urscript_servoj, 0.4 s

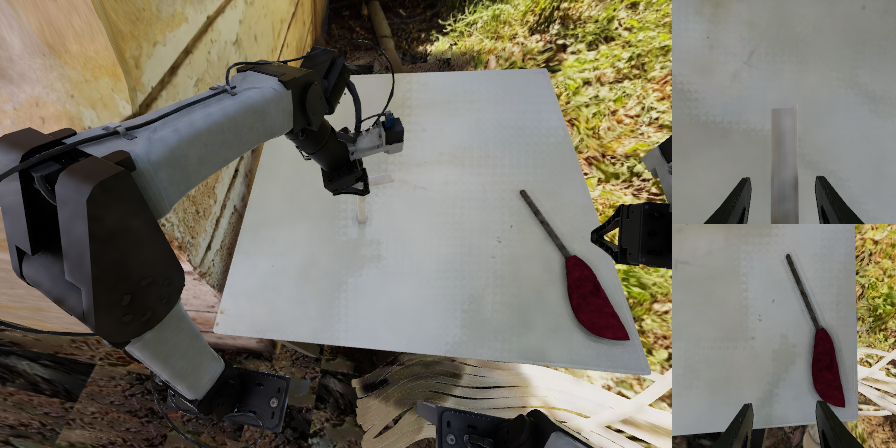R joints -23 72 69 -63 -10 -22, 272 -315 213, 44 0 -90, 1 -100 0, 47. L joints -17 107 90 -54 23 50, 383 41 150, 16 -46 -88, -95 -32 -1, 48. Camera 56 1 568, 47 15 -87, 16 -98 -8
servoj([-0.4096, 1.2579, 1.2106, -1.1039, -0.1781, -0.3780]) # right
rq_move(124) # right
servoj([-0.3027, 1.8740, 1.5675, -0.9449, 0.3998, 0.8812]) # left
rq_move(123) # left

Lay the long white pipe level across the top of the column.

rq_move(122) # right
servoj([-0.2848, 1.8480, 1.7165, -1.1310, 0.4065, 0.8988]) # left
rq_move(122) # left
